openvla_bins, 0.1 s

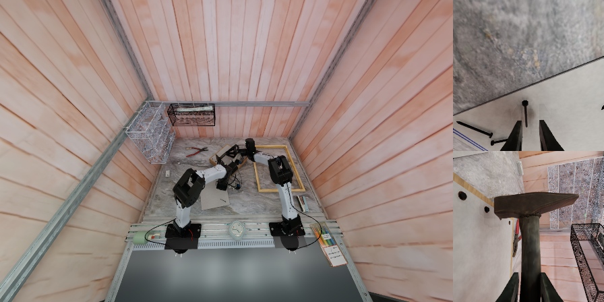R 9 20 966, -98 8 17, -17 -73 -66, 21. L -32 254 893, -10 61 78, -22 75 -62, 17. Camera 878, 1 -63 -77

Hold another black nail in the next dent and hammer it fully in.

128 127 126 128 128 128 0 128 129 129 128 128 128 50
